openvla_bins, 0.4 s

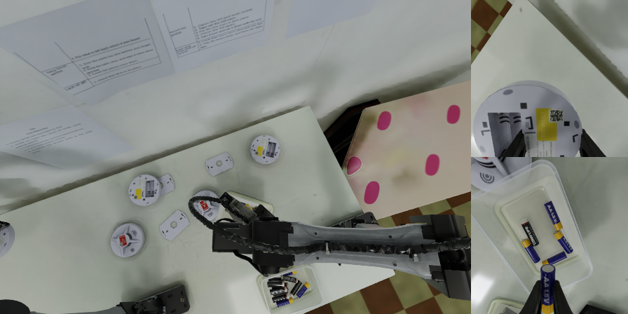R 48 180 607, -3 10 99, 67 -74 10, 13. L -641 207 585, -17 19 97, 47 -85 25, 54. Camera 746, -1 -27 -96

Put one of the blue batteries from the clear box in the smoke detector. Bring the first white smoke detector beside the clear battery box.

128 128 128 128 128 128 0 127 129 128 130 144 182 114
